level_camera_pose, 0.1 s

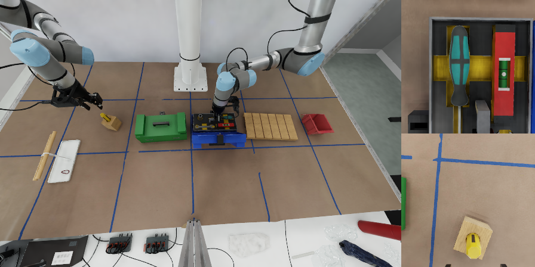R -524 605 415, 1 100 0, -99 1 -12, 59. L 129 714 430, 0 100 -5, 6 -5 -100, 13. Camera 807, 5 91 42, 100 -5 0
R369651354501600500401501488059 L532679358500600495506495400013

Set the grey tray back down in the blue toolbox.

R369651354501600500401501488058 L532680358500600495506495400000
